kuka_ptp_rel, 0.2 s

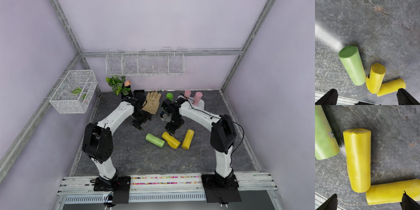R joints 40 115 98 -77 -3 -7, 277 -61 116, -8 1 -100, 72 -69 -7, 72. L joints -23 101 85 -65 16 -76, 312 120 140, 3 -31 -95, 78 -59 21, 74. Camera -118 53 870, 63 -1 -78, -2 -100 0

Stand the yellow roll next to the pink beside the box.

R: PTP_REL {A1 1.70, A2 7.78, A3 9.09, A4 -2.74, A5 0.73, A6 0.66}
R: GRIP(71.6)
L: PTP_REL {A1 1.66, A2 -1.52, A3 -2.20, A4 -4.20, A5 1.02, A6 -6.96}
L: GRIP(73.4)
